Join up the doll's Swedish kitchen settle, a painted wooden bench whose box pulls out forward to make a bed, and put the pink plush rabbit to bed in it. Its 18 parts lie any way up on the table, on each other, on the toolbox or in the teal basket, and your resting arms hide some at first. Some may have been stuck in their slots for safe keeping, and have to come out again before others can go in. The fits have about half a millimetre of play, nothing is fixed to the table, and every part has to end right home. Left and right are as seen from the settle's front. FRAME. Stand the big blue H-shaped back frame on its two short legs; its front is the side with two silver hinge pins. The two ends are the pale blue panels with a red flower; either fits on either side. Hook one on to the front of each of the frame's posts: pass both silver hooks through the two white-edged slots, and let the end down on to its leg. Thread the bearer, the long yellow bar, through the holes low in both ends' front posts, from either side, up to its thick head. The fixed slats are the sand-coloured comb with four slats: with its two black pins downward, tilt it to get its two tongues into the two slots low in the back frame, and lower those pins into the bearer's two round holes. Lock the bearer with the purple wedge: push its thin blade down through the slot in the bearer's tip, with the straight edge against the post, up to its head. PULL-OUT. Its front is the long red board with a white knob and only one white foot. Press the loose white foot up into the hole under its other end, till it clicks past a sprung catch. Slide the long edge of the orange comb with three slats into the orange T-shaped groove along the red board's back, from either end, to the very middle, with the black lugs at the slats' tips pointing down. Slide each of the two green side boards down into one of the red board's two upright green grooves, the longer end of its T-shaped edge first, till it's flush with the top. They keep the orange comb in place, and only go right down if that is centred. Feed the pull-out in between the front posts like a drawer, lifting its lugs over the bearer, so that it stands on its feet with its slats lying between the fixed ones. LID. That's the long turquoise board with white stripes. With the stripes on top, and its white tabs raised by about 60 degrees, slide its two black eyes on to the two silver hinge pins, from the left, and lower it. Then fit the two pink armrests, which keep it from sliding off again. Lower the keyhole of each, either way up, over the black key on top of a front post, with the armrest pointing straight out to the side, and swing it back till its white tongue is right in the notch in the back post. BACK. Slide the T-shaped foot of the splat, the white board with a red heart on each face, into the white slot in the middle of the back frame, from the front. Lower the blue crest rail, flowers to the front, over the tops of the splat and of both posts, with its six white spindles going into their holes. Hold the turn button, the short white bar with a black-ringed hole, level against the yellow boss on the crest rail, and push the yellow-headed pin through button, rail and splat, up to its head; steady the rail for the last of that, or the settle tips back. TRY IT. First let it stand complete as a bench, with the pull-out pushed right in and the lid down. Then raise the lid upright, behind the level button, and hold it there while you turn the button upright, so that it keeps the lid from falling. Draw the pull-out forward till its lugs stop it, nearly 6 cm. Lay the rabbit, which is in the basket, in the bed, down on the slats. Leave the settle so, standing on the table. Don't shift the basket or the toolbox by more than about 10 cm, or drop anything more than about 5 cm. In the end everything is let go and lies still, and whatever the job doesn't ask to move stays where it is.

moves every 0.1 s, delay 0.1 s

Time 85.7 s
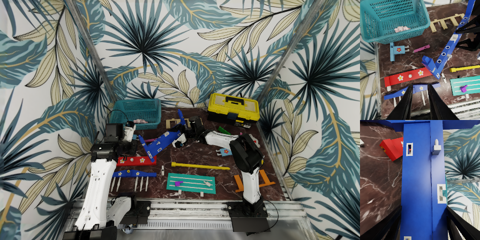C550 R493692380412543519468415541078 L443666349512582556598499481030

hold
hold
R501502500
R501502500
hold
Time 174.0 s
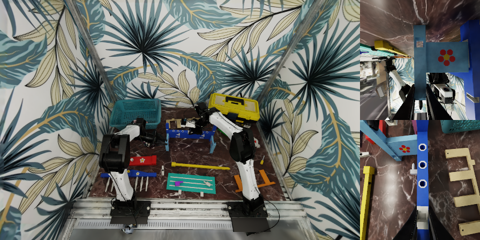C550 R522699392453588505505497600018 L485695369590544500503493600020

R498499497 L498530501497500508490
R498499497 L498531501497500508490
R498499497 L497532501497500508490
R497499497 L497534501497500509490
R497499496 L497534501497500510490
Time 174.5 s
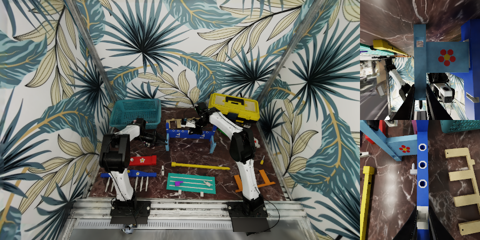C550 R522699392453588505505497600018 L485695370591542500503493600020

R497499496 L497534501497500510490
R497499496 L496534500497500511490
R497499496 L496534500497500511490
R497499496 L496534500497500512490
R497499496 L496534500497500512490
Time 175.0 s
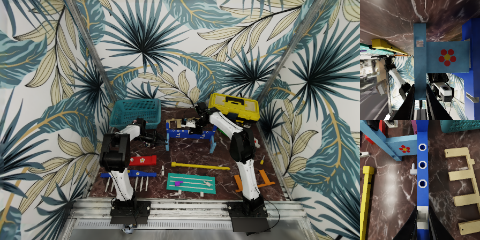C550 R522699392453588505506497600018 L485695370591541500503493600020

R497499496 L496534500497500512490
R497499496 L496534500497499512490
R496499496 L496534500497500512490
R496499496 L496534500497500512490
R497499496 L496534500497500512490
R497499496 L496534500497500512490
R499498499500499500490 L496523500498500509490
R502497502501500500490 L497515500498500506490
R503497504501501500490 L497508500499499503490
R504497505502501499490 L498503500499499501490
R505496506 L498499500500499500490
R506496507503502499490 L498497500500500499490
R506496507503502499490 L498497500
R506496507502502499490 L498497500
R506496507502502499490 L498497500
R506496507503502499490 L498497500
R504497505502501499490 L499498500
R502498503 L500499500
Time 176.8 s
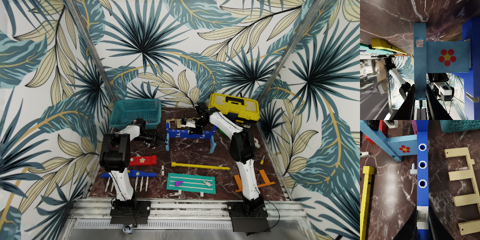C550 R522699392453588505505497600018 L485695370592540500503493600020

R500499501501500500490 L501500499499500500490
R499500499500500500490 L502501500499500501490
R498500498
R498500498
R498500498
R498500498
R498500498
R498500498
R498500498
R498500499
R498500499
R498500498 L499500500
R498500498 L498499501500500500490
R498500499 L498499501500500500518
R498500498 L498500501500500500518
R498500499 L498500500499499500515
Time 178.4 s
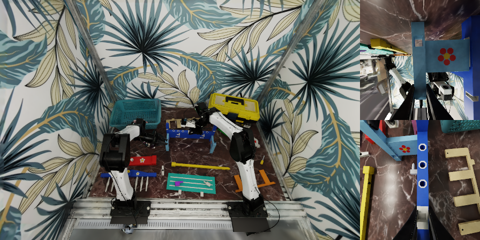C550 R522699391453588505505497600018 L485694371593538501503489599029

L496509493492498503500
L495510493491498504500
L495510493491498504500
L495510493491498504500
L495510493491498504500
L496510493492498504500
L497510494493499504500
L497509494494499504500
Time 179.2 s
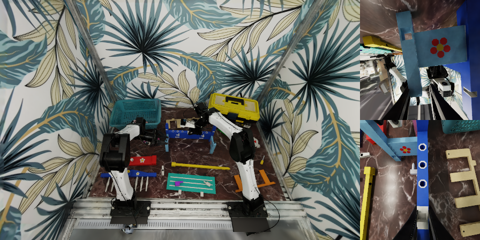C550 R521699391453588505505497600018 L486692371593536501504487599037

R502500501 L497509495495499503500
R502500502 L498507496496499503500
R502500503 L499506497498500502500
R503500503 L499503498
R503500503
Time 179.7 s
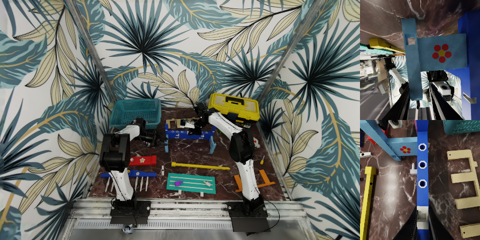C550 R521699390453588504503497600018 L485694370592539501503491600037

R503500504
R503500504
R503500504
R503500504
R503500504
R503500504
R503496505501502500490
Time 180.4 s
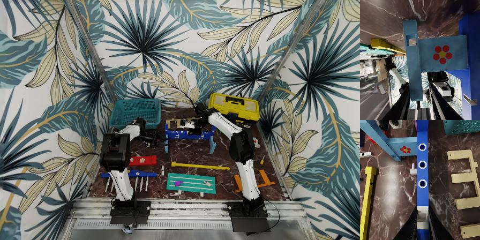C550 R521699390453588504503497600018 L485695370592540500503492600037

R502492506503501501490
R502492506503501501490
R502492507503501501490
R502492507503502501490
R502492507503502501490
R502494505502501501490
R502497504501501500490
R501499502
R501501501500501500490
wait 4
R501500501500501500517
R501500501500501500517
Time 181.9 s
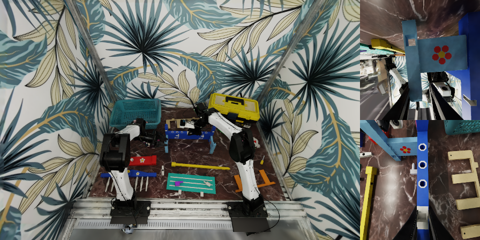C550 R520699390453588504503497600018 L485695370592540500504492600037

R501500501500501500515
R501496509502502501500
R502495510502502502500
R502495510502502502500
R502495510502502502500
R501495509502502502500
R500495508502502502500
R499496507502501502500
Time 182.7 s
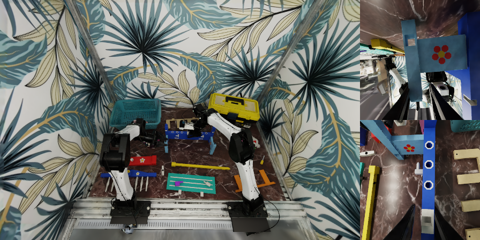C550 R520700388454589501501499600033 L485695370592540500503492600037

R499497506
R499498506
R499499505
R499500503
R499501502
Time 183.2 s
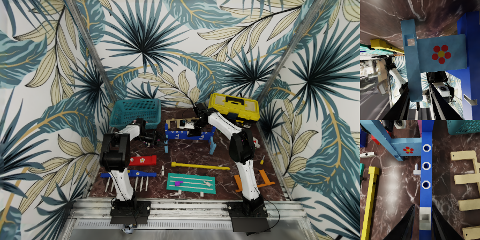C550 R520699389453588502502498600033 L485695370592540500503491600037

R500502501
R500502501
hold
hold
hold
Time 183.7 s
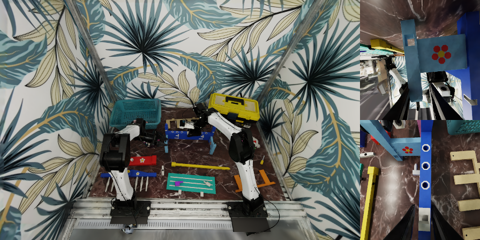C550 R520699389453588502502498600034 L485695370592539500503491600037

hold
R506492500 L491496499
R512484500 L483493499
R515476499 L475490499
R517470497 L474488498
R513461490500499498500 L483491495
R509451483501498497500 L492495493
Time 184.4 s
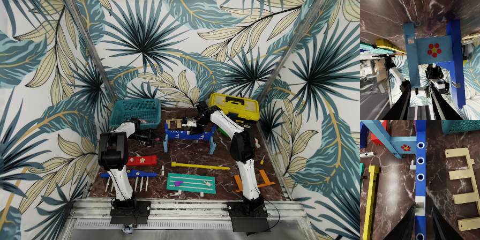C550 R524696391453588503505499600034 L477692372592539503501490600037

R507443479501497497500 L500499491497502500500
R508454481501498497500 L501500494497502500500
R511454477501498495500 L502500495
R513454472500498493500 L502500496
R514448470500499492500 L501499497
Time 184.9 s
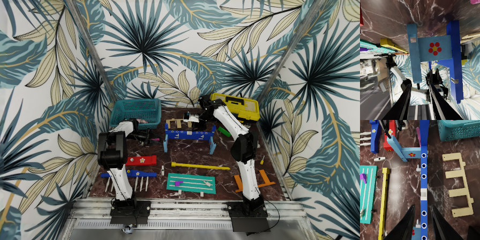C550 R526682388454589502505500600034 L476691371592539501503491600037

R512457474501499493500
R514463472502499492500
R516466469503501490500
R515462472506501491500
R519465466505501491500
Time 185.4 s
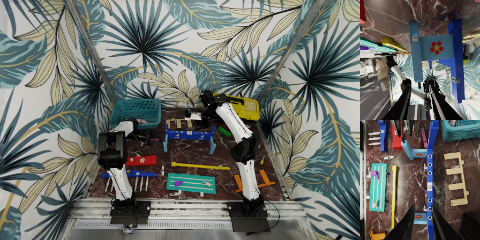C550 R528671382460592502505500600034 L476691370592538500503492600037

R524476459502501489500
R529490453497502486500
R522496465497501489500
R520501467498501489500
R522505464499501488500
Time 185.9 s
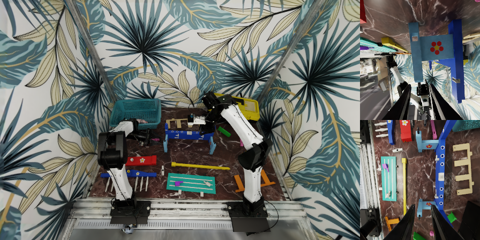C550 R534665370470595501506501600034 L476691370592538500503492600037

R526507457499501486500
R519498469503500490500
R518504475505500491500
R518514477505501491500
R521524471504501489500
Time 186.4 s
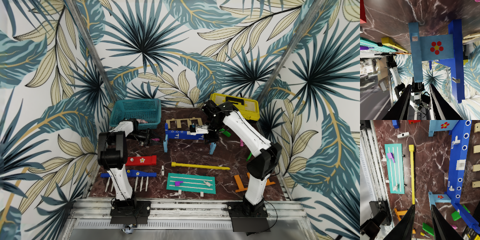C550 R540670357482598496507505600034 L476691370592538500503492600037

R514514481505500493500
R511515487507500494500
R511521489507500495500
R514531483506500493500
R510520488506499495500
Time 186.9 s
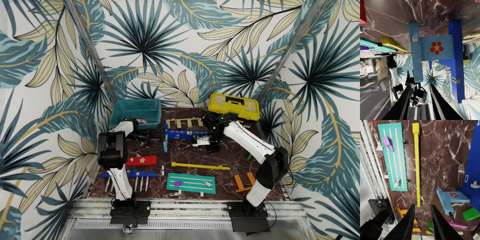C550 R545682348492600495508506600034 L476691370592539500503492600037

R507520493507499496500
R507523494507500497500
R510530490506500496500
R508523492506499497500
R505517496507499498500
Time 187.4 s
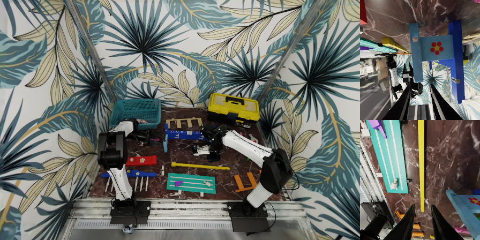C550 R548695342497600495509505599034 L476691370592539500503492600037

R503513499507499498500
R505513497506499498500
R505512496505499498500
R506510496505499498500
R505506497505499498500
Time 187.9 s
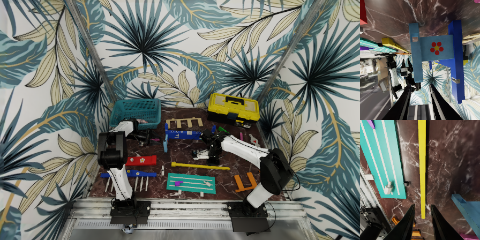C550 R548703341498600497509503600034 L476691370592539500503492600037

R505505497504499498500
R505504497504498498500
R506505496504498497500
R506505495503498497500
R506503495503498497500
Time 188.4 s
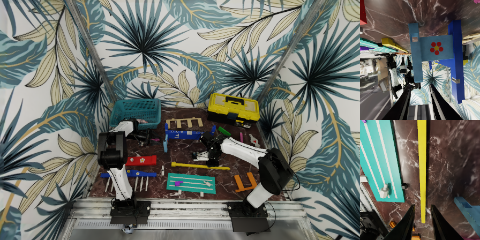C550 R548707341499600499509501600034 L476691370592539500503492600037

R505500496503499497500
R506499496503499497500
R506498496502499497500
R506498496502499497500
R507498496502499497500
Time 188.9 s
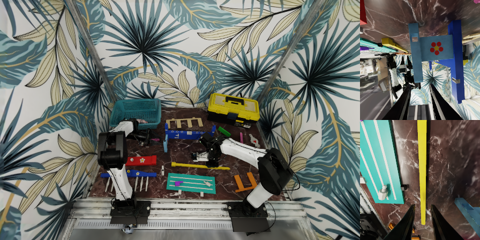C550 R548708340499600500509500600034 L476691370592539500503492600037

R506497496502499498500
R504497497
R502497499
hold
hold
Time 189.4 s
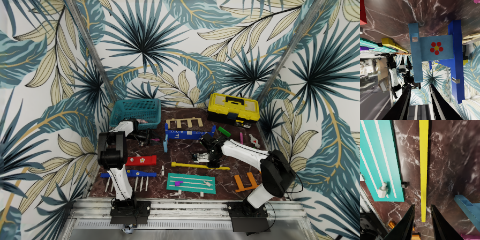C550 R550707340501600502508498600034 L476691370592539500503492600037

hold
R501510500
R501518501
R501522503
R499518505
R497517507
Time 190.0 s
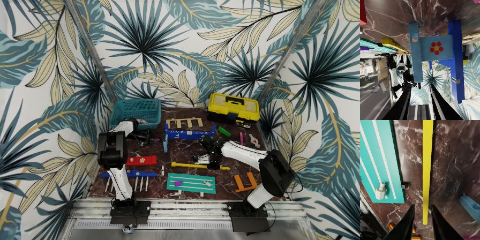C550 R551710338501600501508499600034 L476691370592539500503492600037

R497517506
R498517505
R499517504
R499516505
R499513504
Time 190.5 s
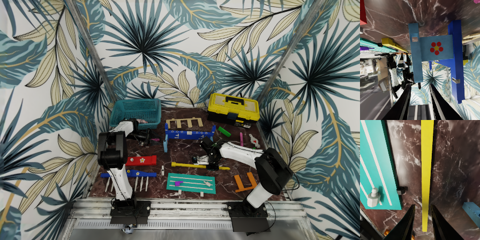C550 R550714339501600502508498600034 L476691370592539500503492600037

R499513504
R500513504
R500512504
R500511503
R500508503
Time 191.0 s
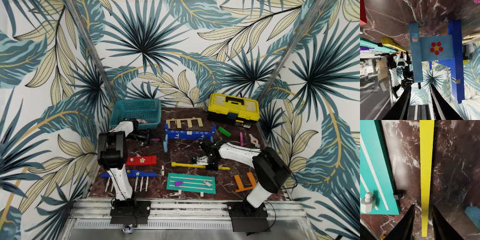C550 R550717339501600502508498600034 L476691370592539500503492600037

R501508503
R501507502
R501507502
R501506501
R501504501
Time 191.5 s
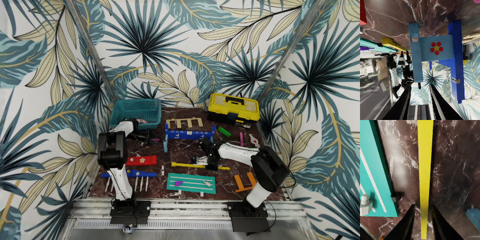C550 R550718340501600502508498600034 L476691370592539500503492600037

hold
hold
hold
R500500499499500500466
R500500499499500500466
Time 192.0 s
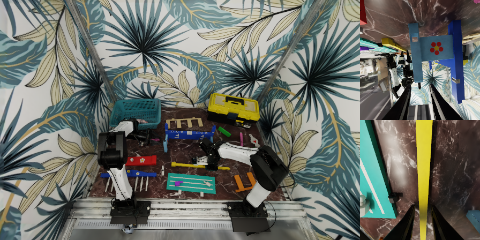C550 R550719340501600502507498600024 L476691370592539500503492600037

R500500500499500500487
R500499499499500500488
R500499499499500500488
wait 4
R500491500
R500482500
R499474501
R498468502
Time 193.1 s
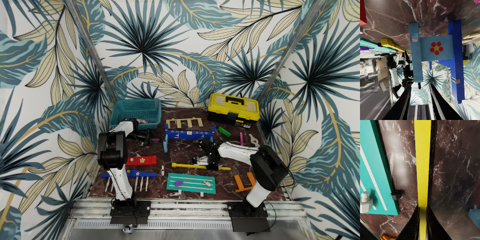C550 R551717339502600499507501600014 L476691370592539500503492600037

R496458504502501503490
R495450506502503504490
R493446507502504505490
R494446506501505506490
R496447503500506505490
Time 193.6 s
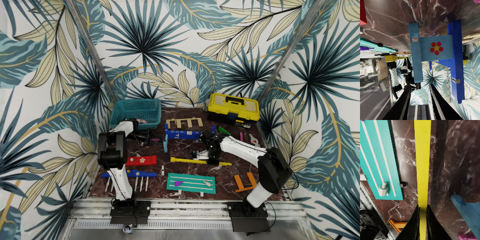C550 R549703342500600499509501600014 L476691370592539500503492600037

R496447502499507505490
R495446503499508506490
R494447503499508507490
R494449503498509507490
R492452504496510507490
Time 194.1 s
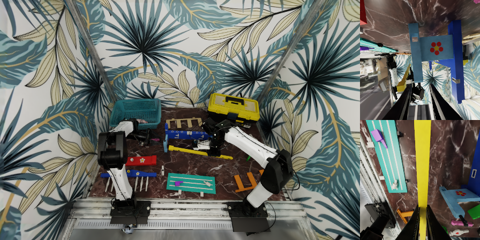C550 R546684347493600499515502599014 L476691370592539500503492600037

R490456506495511507490
R489459507494511508490
R486463511494512510490
R482466515496513512490
R481471517497513512490
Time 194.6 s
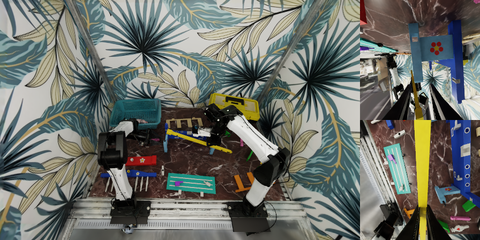C550 R542667353482598498526507596014 L476691370592539500503492600037

R478474521498512514490 L504490501505502503493
R476475525500512515490 L507479502509505506493
R476476526500511515490 L510472503512506508500
R475480525498512517490 L512463503516508510500
R474482525495513518490 L511459501518508511500
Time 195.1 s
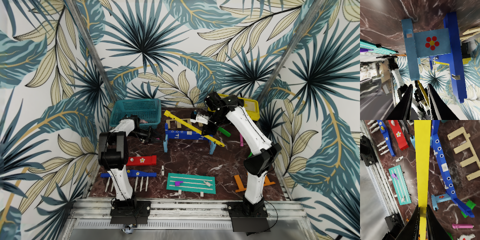C550 R535658364467594502537511592014 L478687372590543499508485599030

R482497511487514514490 L511461501520509512500
R488509498482513510490 L511464501521509513500
R491525492482511508490 L510471500520508512500
R489534495484510508490 L509475500519507512500
R487526503492509509490 L506480500517505510500
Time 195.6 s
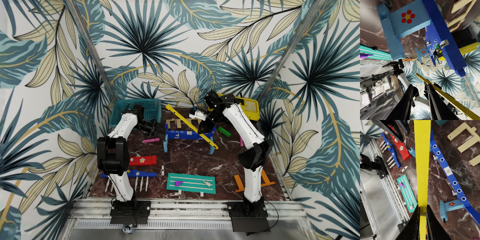C550 R531665367458590489548533581014 L484675373584554501521465591030

R484516512501508511490 L505481502517505509500
R483514517505508513490 L505481504518505508500
R483518517506507513490 L506480506520505508500
R486506516507506511490 L509478507524506509500
R487492515508504510490 L511476508527506510500
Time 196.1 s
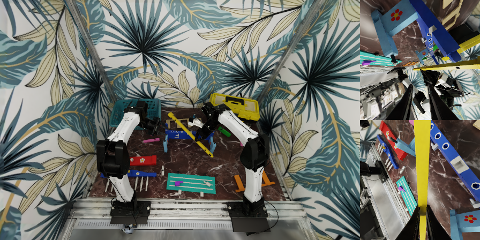C550 R530683367453586482554544572014 L487672373579561503531455584030

R489481513509502509490 L512474511530506510500
R491481508508502507490 L512473513532506510500
R493482506507502506490 L511474515532505509500
R494482505506502505490 L511475515533504509500
R496484503505501504490 L511478515533504508500
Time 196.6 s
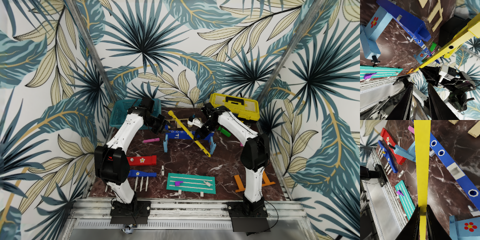C550 R528683370449585487554544572014 L493666375573566514543438566030

R497489501503500503490 L511481515533503508500
R498496500 L511484516533502507500
L511485518534502507500
L512487519535501505500
L512487520535500504500
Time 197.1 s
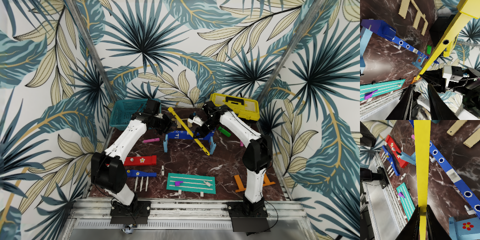C550 R527679371446583490553543574014 L498665376569566529552426543030

L508486518529500502500
L506483518526499501500
L505482517524499500500
L505484513522499500500
L506485512521499499500
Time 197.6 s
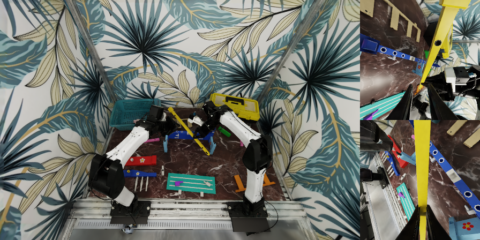C550 R527679371446583490553543574014 L501669379567562541556421526030

L505484512521499499500
L505484511521499499500
L503480510518499499500
L502477509516499498500
L501475509514499498500
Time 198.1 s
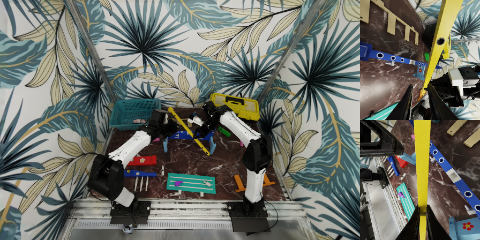C550 R527679371446583490553543573014 L503672380567558547557420518030

L500477506512499498500
L500479505511499499500
L500480504511500499500
L501482504509500498500
L501488503506500499500
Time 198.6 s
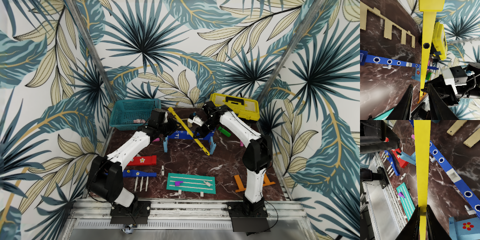C550 R527679371446583490553543573014 L503668381567554551556418513030

L501496503503500499500
hold
hold
hold
hold
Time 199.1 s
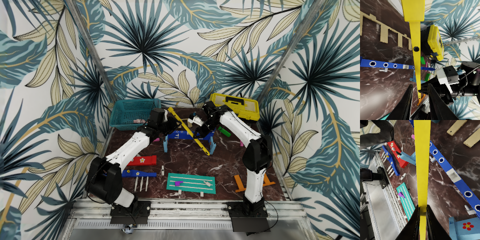C550 R527679371446583490553543573014 L504666382568550554555417509030

L505506504500499500500
L510510507
L513514509
L510515509
L507516509497497500500
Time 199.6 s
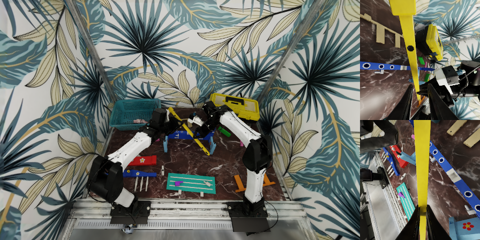C550 R527679371446583490553543573014 L507667383568549554555417506030

L506513509498497500500
L507512509
L508513508
L507513508497499500500
L507511508
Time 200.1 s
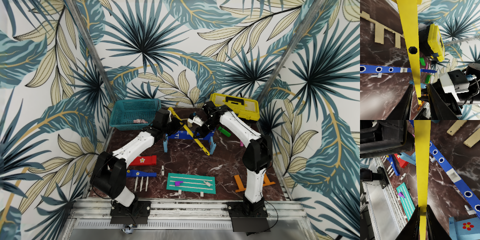C550 R527679371446583490553543573014 L509670385567550555555417507030

L506510508
L505506507
L505503506
L504501506
L503502506
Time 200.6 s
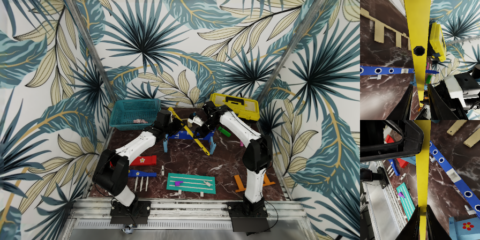C550 R527679371446583490553543573014 L510672385567550554556417508030

L503502505
L503502505
L502501505
L502498503
L501498502
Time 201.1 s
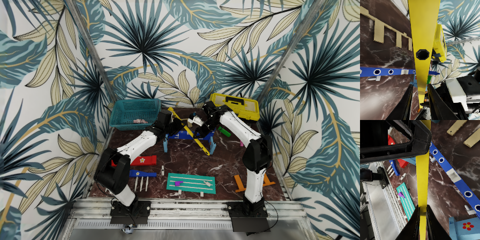C550 R527679371446583490553543573014 L511673386567551554555417509030

hold
hold
L500501499500500500470
L500501499500500500470
L500500499500500500489
